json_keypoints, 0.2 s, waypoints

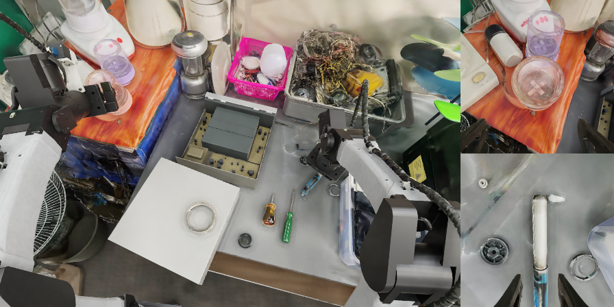R 432 -252 54, 24 -21 -95, -63 -77 2, 39. L 464 376 277, 80 23 -56, 30 -95 3, 93. Camera 84 9 699, 50 4 -86, 9 -100 1
{"right": {"points": [403.4, -225.7, 167.3, 450.6, -228.8, 53.1, 413.3, -274.2, 54.1]}, "left": {"points": [368.3, 348.1, 343.8, 480.5, 322.0, 278.1, 446.8, 430.0, 275.2]}}

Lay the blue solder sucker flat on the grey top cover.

{"right": {"points": [404.9, -225.7, 167.5, 453.7, -228.3, 53.9, 415.7, -274.7, 54.5]}, "left": {"points": [368.8, 348.7, 343.8, 480.9, 322.2, 278.0, 447.3, 430.3, 274.5]}}
